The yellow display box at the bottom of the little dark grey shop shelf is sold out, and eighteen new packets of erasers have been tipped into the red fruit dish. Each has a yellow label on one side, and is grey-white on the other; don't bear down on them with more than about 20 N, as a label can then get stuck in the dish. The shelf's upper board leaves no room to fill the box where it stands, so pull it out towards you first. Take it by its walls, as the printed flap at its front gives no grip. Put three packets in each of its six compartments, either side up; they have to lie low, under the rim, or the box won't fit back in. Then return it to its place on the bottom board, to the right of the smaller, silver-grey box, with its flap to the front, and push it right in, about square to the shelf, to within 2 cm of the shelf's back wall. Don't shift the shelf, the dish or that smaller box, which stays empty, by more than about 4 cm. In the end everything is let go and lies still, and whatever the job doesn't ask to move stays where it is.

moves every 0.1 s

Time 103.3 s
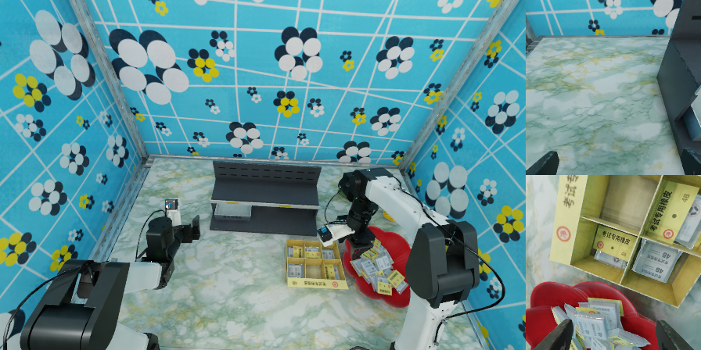C548 R569676334493595469472528592064 L440680365502541591600500498093

R501500496
R501500497
hold
hold
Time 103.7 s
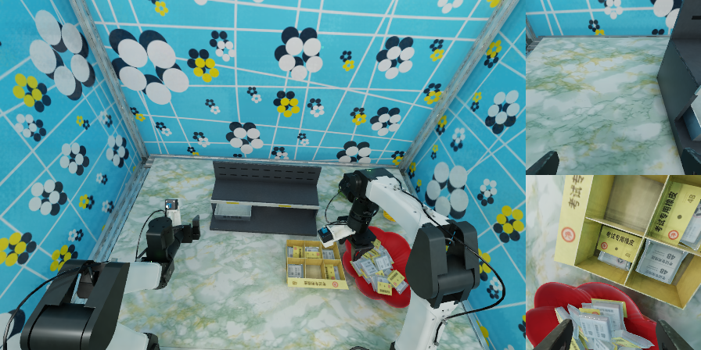C548 R570676333493594468472529592064 L440680365502541591600500498093

hold
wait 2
R503501500499506498495
R506501499499512497495
R513501499500525493500
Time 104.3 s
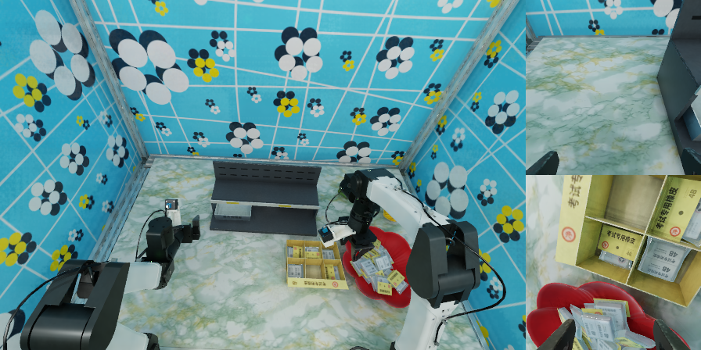C548 R571677332493594466478531592060 L440680365502541591600500498093

R518501498500536490500
R520500500502546486500
R521500504504551484500
R522502505504554483500
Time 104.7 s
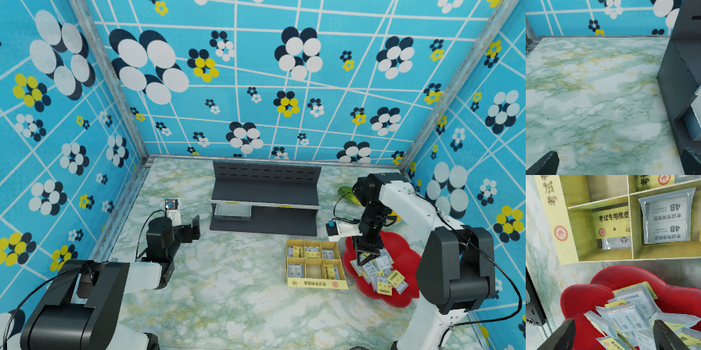C548 R577677329490594467521534592060 L440680365502541591600500498093

R524503506504555482500
R525503507504555481500
R526503508504555480500
R524503508504550482500
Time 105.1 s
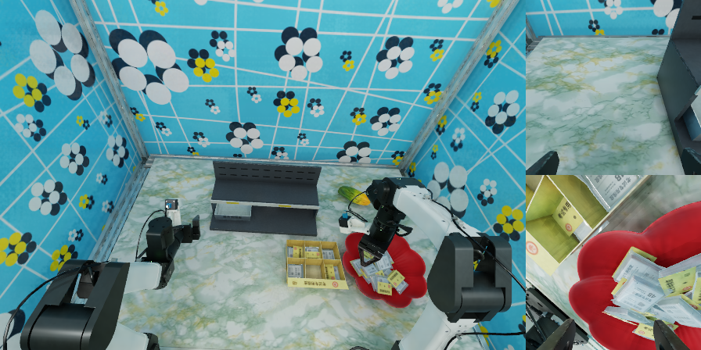C548 R584677327490595471569528567060 L440680365502541591600500498093

R522503508504545484500
R517503509504534487500
R513502510504525489500
R509502510505516492500
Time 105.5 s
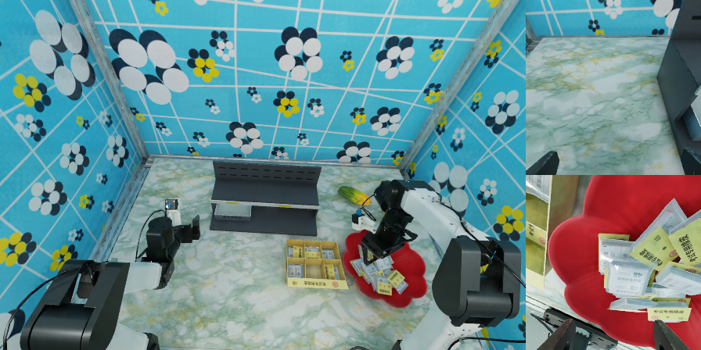C548 R588677327491596473589520540060 L440680365502541591600500498093

R507501510505509494500
R506501510505505495500
R505501511505503496500
R505501511505502497500
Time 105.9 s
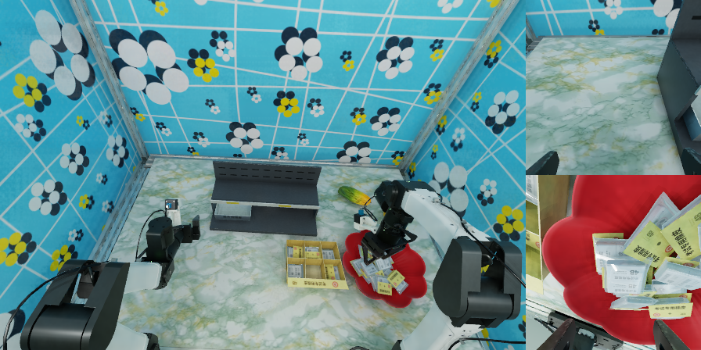C548 R588677327492596473592518536060 L440680365502541591600500498093

R505501511505502497500
R504500509504501497500
R503500507503501498500
R501499505
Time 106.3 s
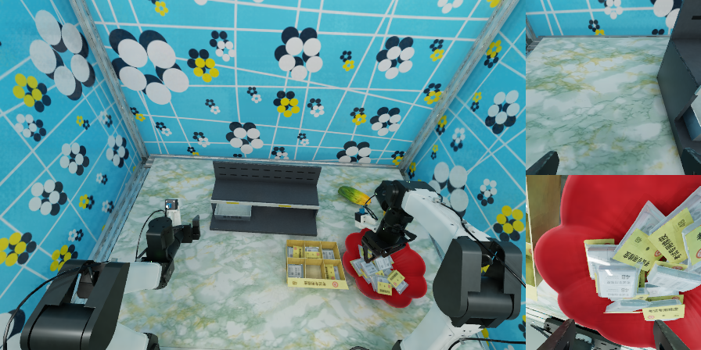C548 R589678328493597476593515535060 L440680365502541591600500498093

R500499503
R500498502
R500498502
R500498501
R500498501
hold
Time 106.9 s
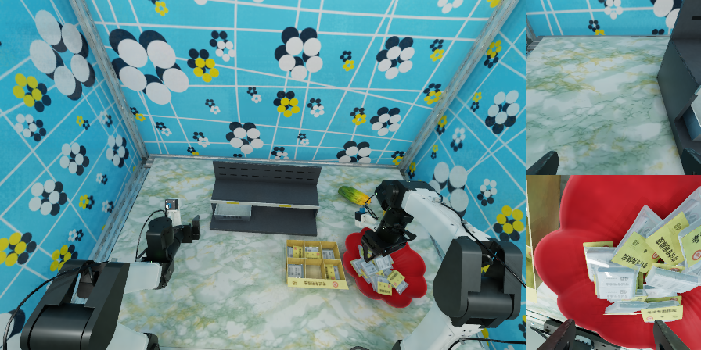C548 R589678329493597477593514535060 L440680365502541591600500498093

hold
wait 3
R500508498
R500515498500499499500
R500523496
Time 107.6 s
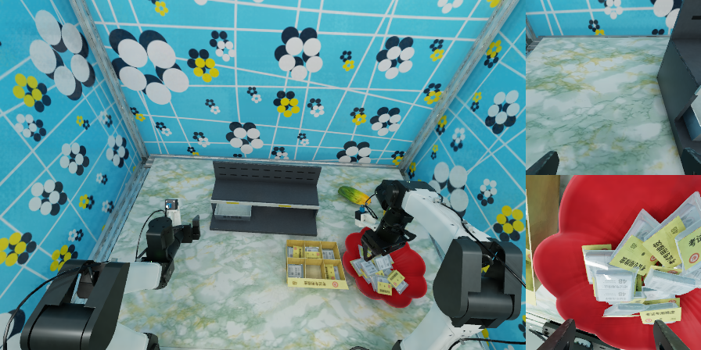C548 R590679329494597478593514535060 L440680365502541591600500498093

R499528494500499498500
R499529494
R499527496
R498524498
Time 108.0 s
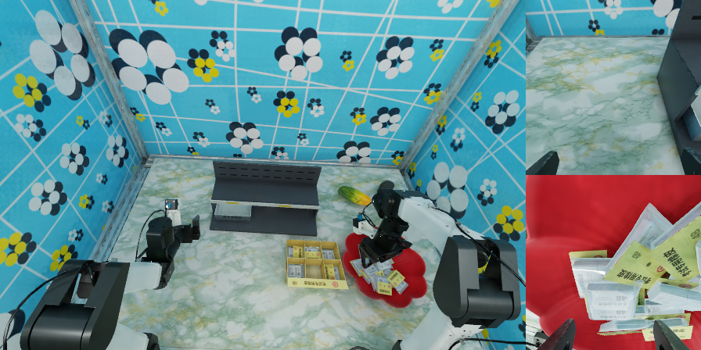C548 R590686327495597478593513535060 L440680365502541591600500498093

R498522498
R498517498
R498513496
R498509495
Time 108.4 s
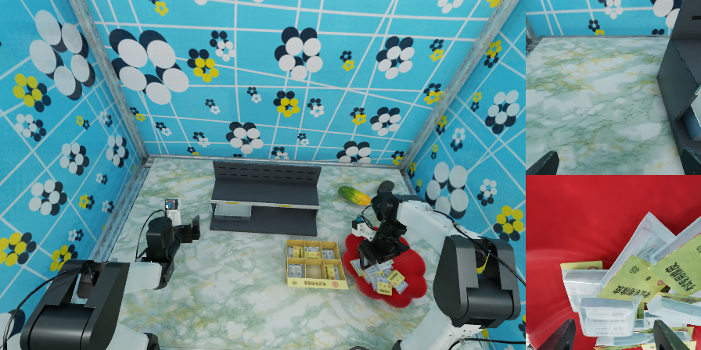C548 R590689328495598480593512535060 L440680365502541591600500498093

R498508493
R498507493498500500495
R498507494498500500495
R498506494498500500494
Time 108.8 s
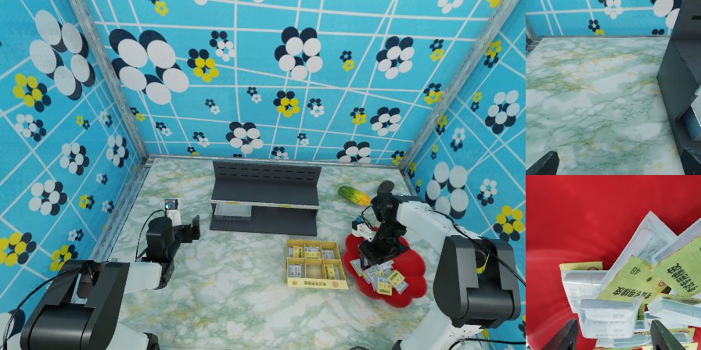C548 R590689328495598480593512535055 L440680365502541591600500498093

R498506494498500500494
R498506494498500500494
R498505495499500500494
R498504497499499500494
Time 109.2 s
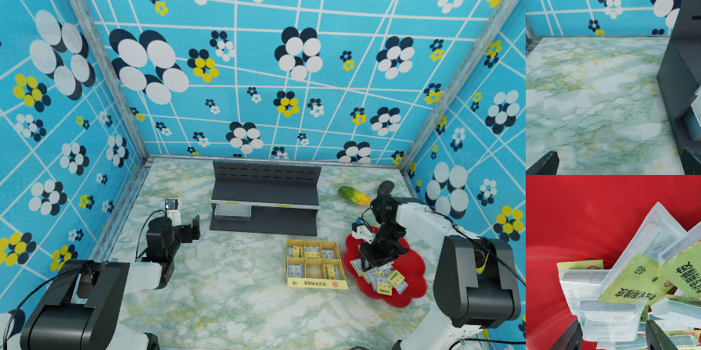C548 R590690326495597478593513534047 L440680365502541591600500498093

R498502499500499500494
R498501500500499500494
R499500500500500500494
R500500500500500500494
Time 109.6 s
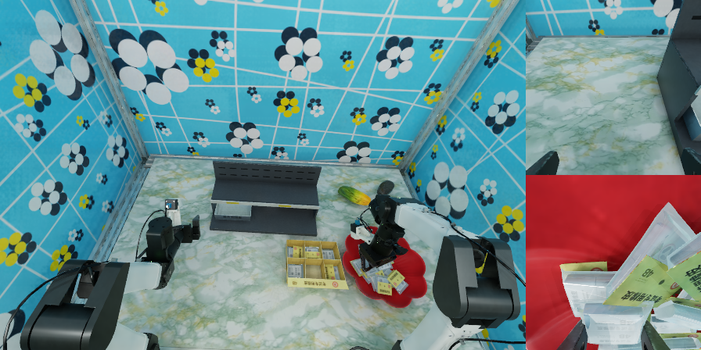C548 R589691326495597478593513535039 L440680365502541591600500498093

R500500500500500500494
R500500500500500500494
R500500500500500500495
R500500500500500500495
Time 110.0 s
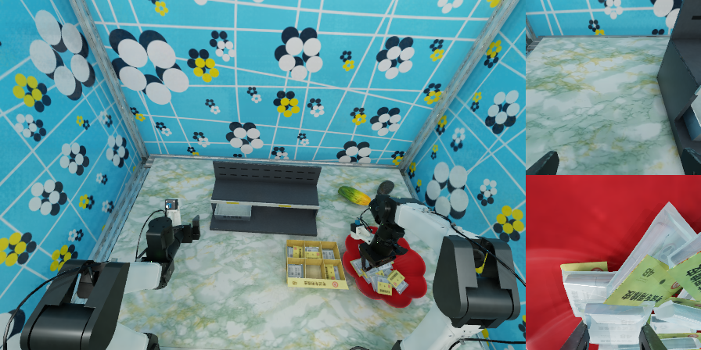C548 R589691326495597478593513535036 L440680365502541591600500498093

R500500500500500500507
hold
hold
hold
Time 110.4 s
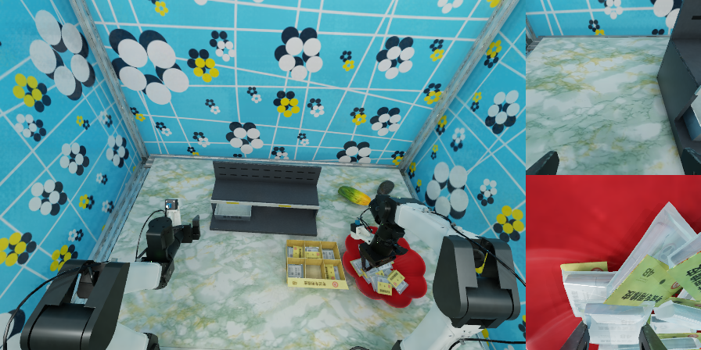C548 R589691326495597478593513535036 L440680365502541591600500498093

R501491502500500500514
R501483504500500500510
R505475504501499500529
R509469503503498501523
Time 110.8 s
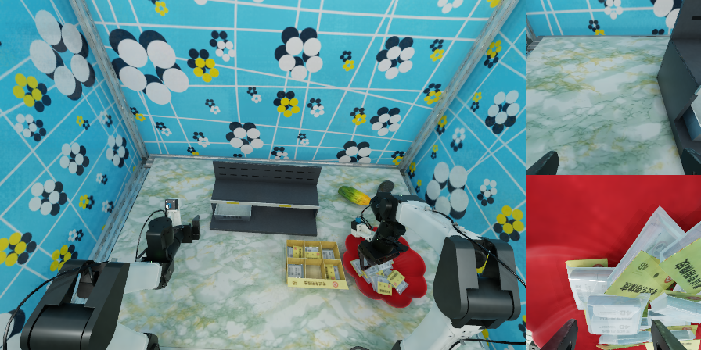C548 R589688327495598479593512536063 L440680365502541591600500498093

R522474493508494504513
R533480484512490506500
R541488477515486507500
R540494478516482508500
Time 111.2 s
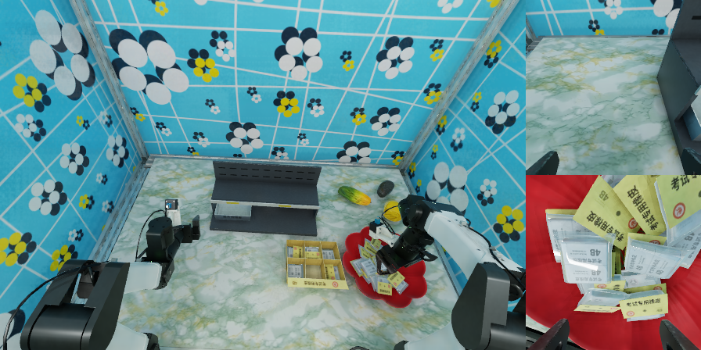C548 R601681321493599491591510540069 L440680365502541591600500498093

R535497485517480509500
R532498489518479509500
R522499494515481508500
R514499498513484506500
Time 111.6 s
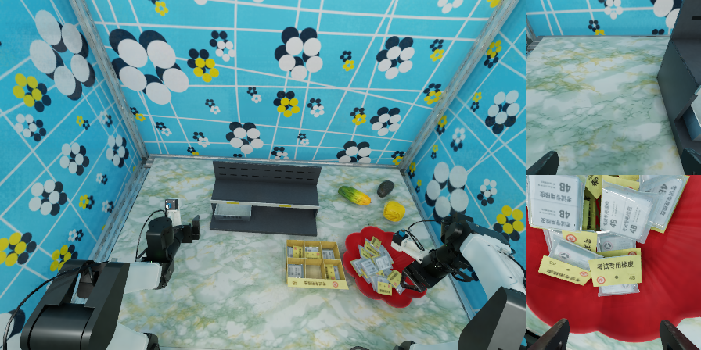C548 R612680314488599504585508552069 L440680365502541591600500498093

R504499503509487505500
R499499505506491504500
R497499505504494503500
R498499504503497503500
